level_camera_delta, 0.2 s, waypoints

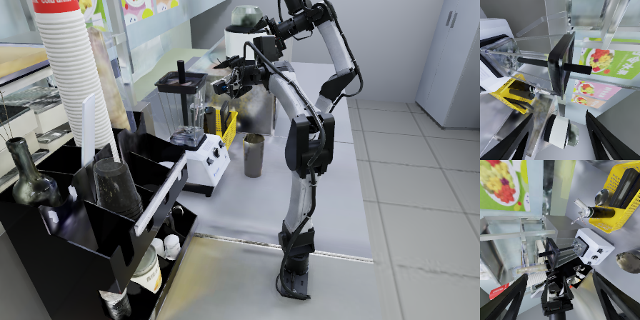R 60 286 1210, -89 46 3, 46 89 8, 92. L -61 346 1023, -79 27 55, -26 -96 9, 70. Camera 777, 0 54 84, 100 0 0

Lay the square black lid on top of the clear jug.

R500501500500499500500 L511497491499507504501
